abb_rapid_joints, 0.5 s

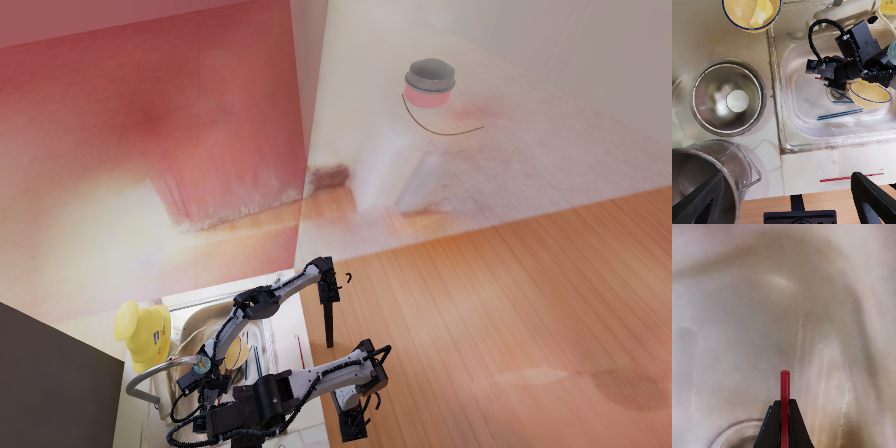R joints 33 163 130 -43 -13 -44, 455 111 39, 7 32 -95, 98 -21 0, 5. L joints 12 78 98 -84 7 11, 278 267 456, 44 -3 -90, -3 -100 2, 94. Camera 69 383 1334, -11 -60 -79, -98 18 0
T_ROB_R: MoveAbsJ [33.1,162.8,130.0,-43.2,-13.4,-43.6], vmax, fine, tool0;
T_ROB_R: g_MoveTo 5.5;
T_ROB_L: MoveAbsJ [11.8,78.0,97.8,-84.1,6.8,11.5], vmax, fine, tool0;
T_ROB_L: g_MoveTo 94.0;

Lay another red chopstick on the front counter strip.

T_ROB_R: MoveAbsJ [33.1,163.2,130.3,-42.5,-14.1,-44.0], vmax, fine, tool0;
T_ROB_R: g_MoveTo 0.0;
